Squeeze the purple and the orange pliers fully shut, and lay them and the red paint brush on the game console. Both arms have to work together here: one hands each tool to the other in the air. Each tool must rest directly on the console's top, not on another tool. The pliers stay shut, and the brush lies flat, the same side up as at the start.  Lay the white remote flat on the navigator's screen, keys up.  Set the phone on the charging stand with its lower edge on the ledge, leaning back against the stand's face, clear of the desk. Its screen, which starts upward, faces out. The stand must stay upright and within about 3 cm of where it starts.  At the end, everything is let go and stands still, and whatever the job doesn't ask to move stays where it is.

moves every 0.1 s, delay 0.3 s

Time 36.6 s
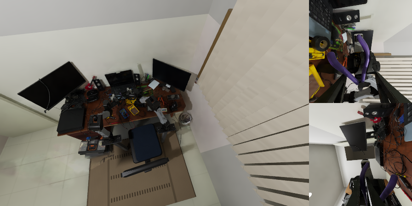C559 R403755427400495503495599487014 L411757420569504573507400499062

L495501504
L496501502
L497501500
L497501500
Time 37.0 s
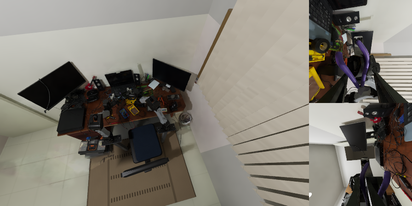C559 R403755427400495503495599487014 L410757422569504573507400499058

L497501500
L497501500
L498501500
hold
hold
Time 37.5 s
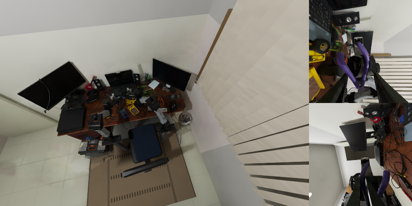C559 R403755427400495503495599487014 L409757422569504573507400499058

hold
hold
L500500500500500500460
L500500500499500500460
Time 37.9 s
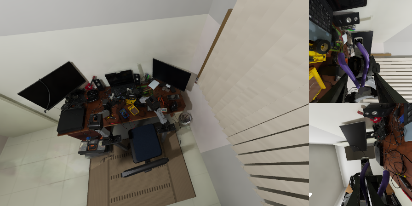C559 R403755427400495503495599487014 L409757422569504573508400498058

L500499500500500500463
L500499500500500500476
L500499500500500500477
L500499500500500500477
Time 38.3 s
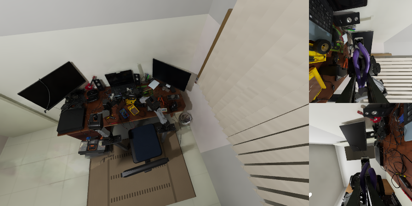C559 R403755427400495503495599487013 L409758422569504572508400498024

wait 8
R500499501501500500514
hold
hold
R500501500501500499491 L500495500
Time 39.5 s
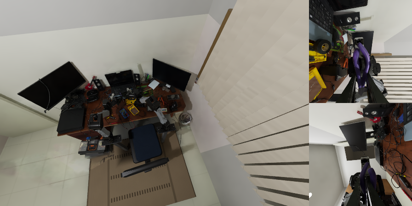C559 R403755427400495503495599486014 L409758422569505572508400499023

R500501500501500499490 L500495500
R500500500500500500494 L500497500
L500498500
hold
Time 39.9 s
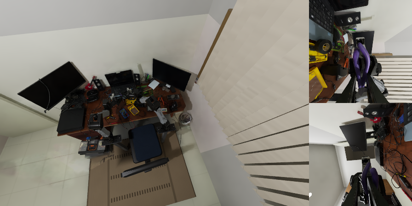C559 R403755427400495503495599487019 L409758422569505572509400499023

hold
R504500500
R509501500
R517502500
R524503498500500499500
R531505499500503495507 L492499499501496502490
R536506502500505492507 L482499499502492504490
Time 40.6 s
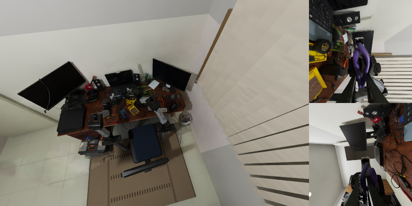C559 R404755426400495503494599487016 L409758422570505571509400498023

R540508507501508490512 L464500498504485509490
R544509513502512489509 L447499498508477514490
R548513521502515487513 L432501500511470518490
R548513525504517487510 L433504496511471521478
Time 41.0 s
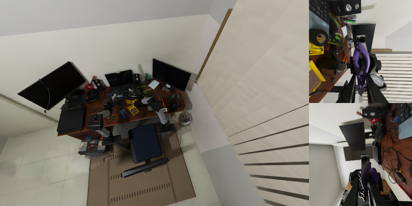C559 R410755423400499504499599488023 L414758418577506564507400501023

R538497515509514490513 L458520484504482521478
R535487509512513491509 L464526481502486521478
R535487510512512491513 L464524481502487522490
R537492513511513490509 L465523480501487523490
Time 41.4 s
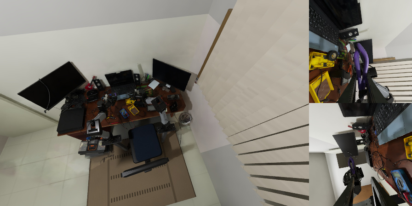C559 R425763427403517515514598485040 L393752417554507584522403494022

R538496514511513489512 L465524479500488523490
R537497513511513488508 L465524479499488523490
R537497514511512487511 L465525480497489523490
R538497514511512487508 L466526481495490523490
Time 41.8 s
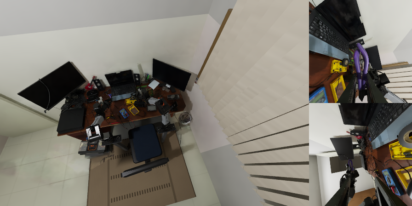C559 R435763428407527525525596490056 L379753411536513592540408497022

R538498514510511486510 L465526482494490523490
R538499514510511485507 L466525482493491523490
R538500514510510485508 L466524483492491522490
R538500513510509485506 L465521483491492522490
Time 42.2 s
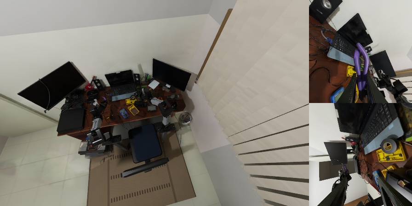C559 R446765430415538535539592493070 L365754405518519597557418506022

R539502512509509484507 L465519484490493522490
R538503511508508483505 L464514485489494522490
R538504511507507482506 L465510485489495522490
R538502511507507482500 L465510485488496521490
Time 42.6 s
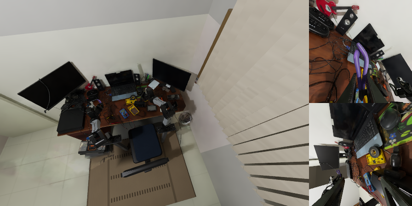C559 R457768432425550543553585495081 L352759399499529596568430522022

R537499513507506483500 L465513484486497519490
R537494514508505483500 L465515484484498518490
R536492515508504483500 L465518484482499516490
R535489516508504483500 L466519484482500515490
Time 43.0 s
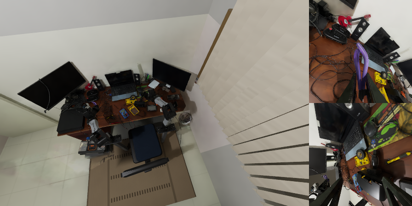C559 R468774432438564546569572492087 L339760393483537591576446536022

R534487517507503483505 L466519483481501514490
R535488518506502482505 L467520483480502513490
R534489519505501482500 L467520483479504511490
R534494519504501481500 L467521483479505510490
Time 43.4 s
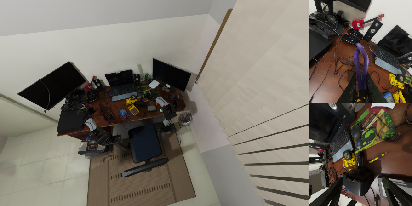C559 R480780432452576545581557490088 L326761387471548583578462550022

R534499518501500481500 L466521484479506509490
R535504517499500480500 L467522484479507507490
R535504518498499481500 L467522484479509506490
R534503518497498481500 L467522484479510505490
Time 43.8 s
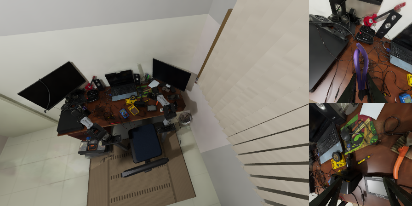C559 R491780433467584543591541490091 L314764380464560571579479558022

R534502518496498482500 L468522485480511504490
R533503518496497482500 L468522485480512503490
R533504517495497483500 L469523485480513502490
R534505516494496483500 L469524485480514502490
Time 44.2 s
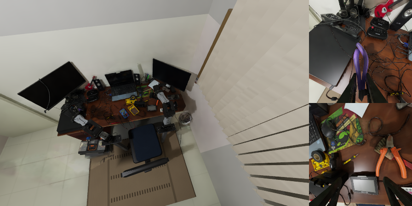C559 R501785434482592534597522490091 L301767374462571559581494559022

R532509516493496485500 L470525485481515501490
R528510516493497487500 L473525487483515500490
R521508515495498489500 L482523490487514499490
R515507514497499492500 L489525494490512498490
